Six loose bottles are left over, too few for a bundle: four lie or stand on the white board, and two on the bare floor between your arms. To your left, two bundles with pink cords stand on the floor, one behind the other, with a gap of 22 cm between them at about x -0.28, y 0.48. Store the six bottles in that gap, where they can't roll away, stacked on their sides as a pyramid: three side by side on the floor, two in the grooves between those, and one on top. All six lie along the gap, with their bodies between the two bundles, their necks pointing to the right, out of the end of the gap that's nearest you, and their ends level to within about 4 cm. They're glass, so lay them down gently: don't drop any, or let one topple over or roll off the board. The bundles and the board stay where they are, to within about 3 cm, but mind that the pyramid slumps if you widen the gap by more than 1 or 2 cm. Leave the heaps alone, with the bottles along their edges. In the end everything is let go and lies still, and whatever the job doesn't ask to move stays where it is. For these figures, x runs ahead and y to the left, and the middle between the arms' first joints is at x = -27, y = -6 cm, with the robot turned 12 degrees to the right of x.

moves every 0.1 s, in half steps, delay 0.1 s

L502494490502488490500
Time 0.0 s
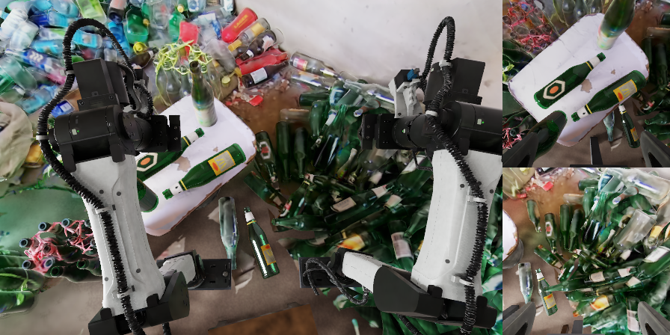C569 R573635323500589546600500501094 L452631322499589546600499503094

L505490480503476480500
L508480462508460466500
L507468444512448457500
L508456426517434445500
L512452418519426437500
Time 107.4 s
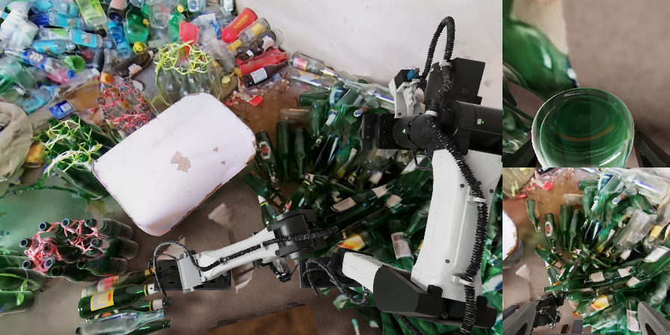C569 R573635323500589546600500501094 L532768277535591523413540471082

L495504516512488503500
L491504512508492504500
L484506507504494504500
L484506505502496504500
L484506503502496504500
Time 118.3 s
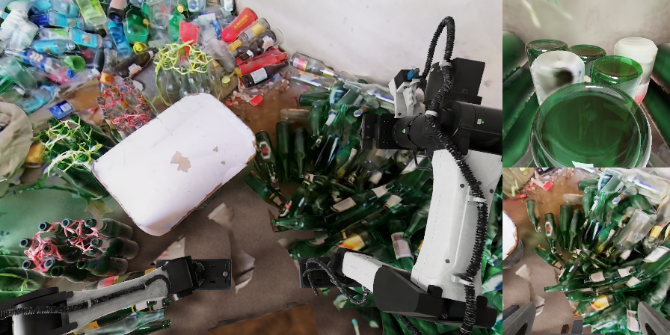C569 R573635323500589546600500501094 L377735221516599505475499597066

L508560502
L508558502
L508554502
L510548502
L510544502
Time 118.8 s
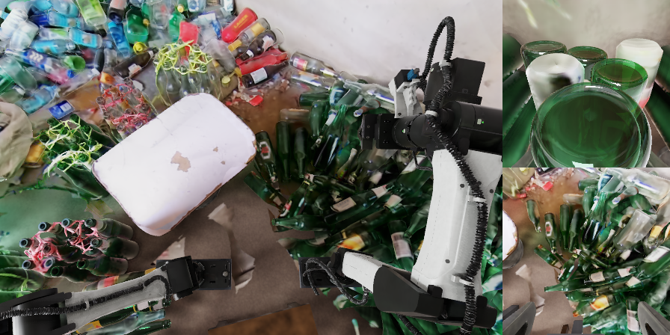C569 R573635323500589546600500501094 L377737221516599505475499597066

L510544502
L510544502
L510538502
L508524502
L504512500
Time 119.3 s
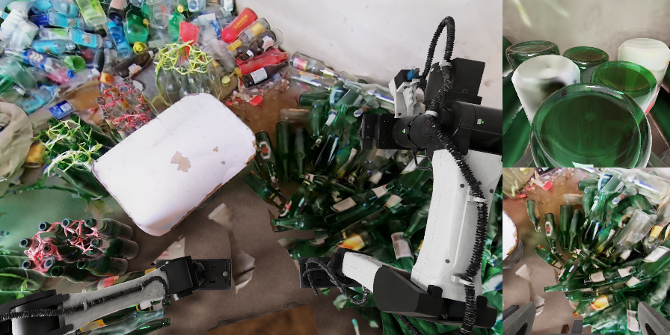C569 R573635323500589546600500501094 L378742221517598506475498597066

L504508498
L504508498
L504508498
L504508498
L502506498
L502506500
L502506500
L502506500
L500500500
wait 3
L500500500500500500522
L500500500500500500522
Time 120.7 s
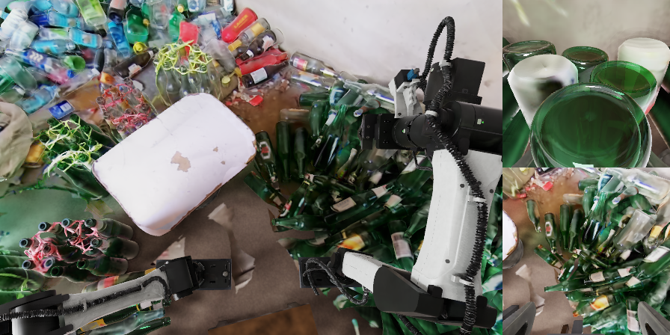C569 R573635323500589546600500501094 L378742221517598506475498597067

L500500500500500500519
L496492498
L494490498
L494490500
L494490500
L494490500
L504476502500498498500
L514462507502498494500
L524434509505498488500
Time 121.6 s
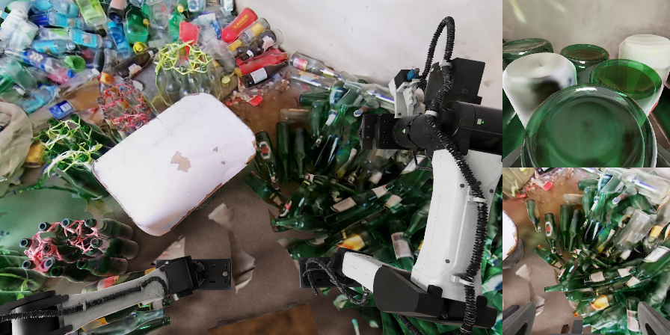C569 R573635323500589546600500501094 L379743221518598507476498597086

L533406514505498486500
L537376514505498486500
L541358514505498486500
L541356514502498490500
L539360512502498494500
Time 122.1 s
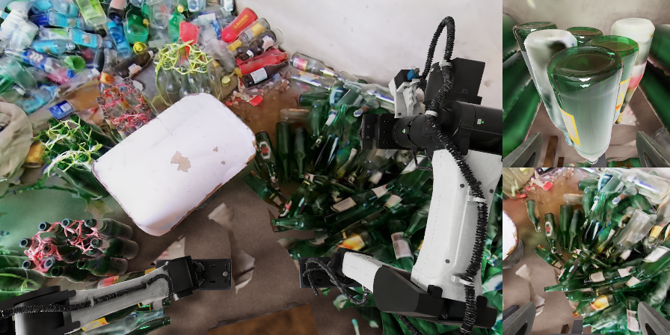C569 R573635323500589546600500501094 L382727222521597508476498597086

L534376510500498498500
L530390507500498500500
L524414507500498502500
L516432503498498504500
L512452503
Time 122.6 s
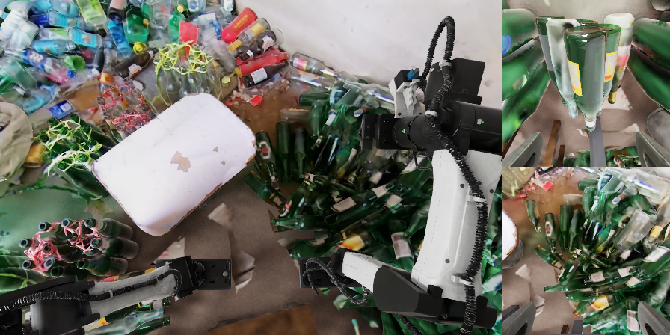C569 R573635323500589546600500501094 L384707222517598506475498597086

L510468502
L512476505
L510480502
L510480502
L510480502
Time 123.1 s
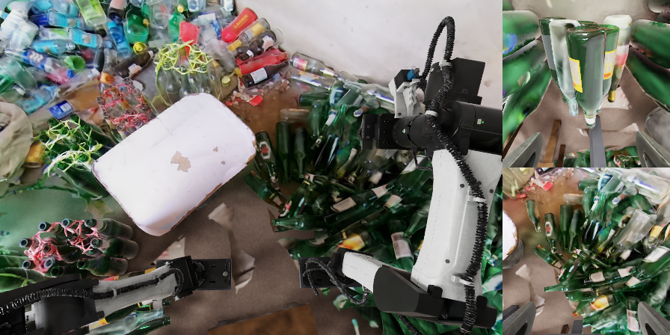C569 R573635323500589546600500501094 L384705223516598506475498597086

L508480502
L504484502
L502492500
hold
hold
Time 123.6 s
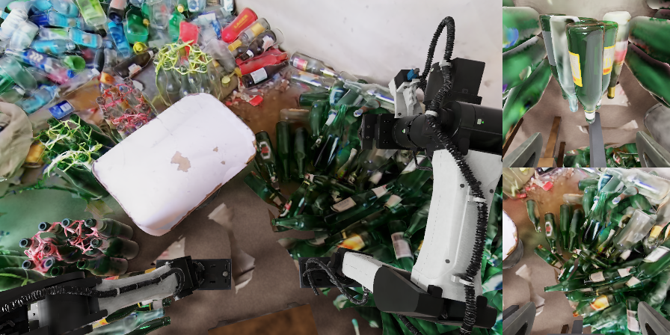C569 R573635323500589546600500501094 L385702223517598506475498597086

hold
hold
hold
hold
hold
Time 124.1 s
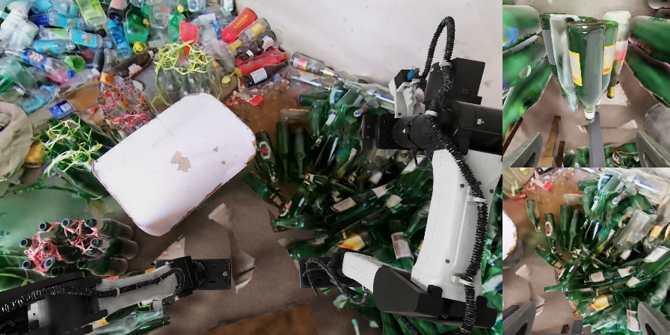C569 R573635323500589546600500501094 L385702223517598506475498597086

hold
hold
hold
hold
hold
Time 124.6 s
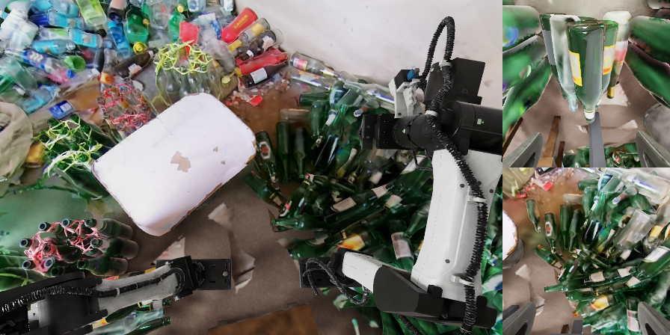C569 R573635323500589546600500501094 L385702223517598506475498597086

hold
hold
hold
hold
hold
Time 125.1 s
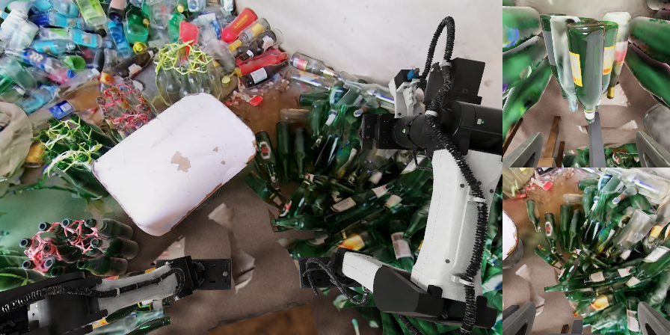C569 R573635323500589546600500501094 L385702223517598506475498597086

done
